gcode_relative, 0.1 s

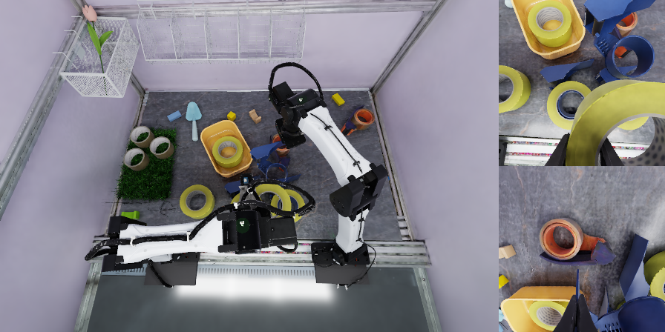R 371 -110 179, 16 -2 -99, -92 -36 -14, 3. L 129 12 226, 55 -2 -83, 7 -99 8, 28. Camera 0 0 851, 38 3 -93, 2 -100 -3

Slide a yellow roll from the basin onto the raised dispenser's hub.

T1 G91 G1 X0.0 Y0.0 Z0.0 A0.0 B0.0 C0.0 S0.0
T2 G91 G1 X11.5 Y-5.2 Z-0.8 A1.0 B-1.9 C0.3 S0.0
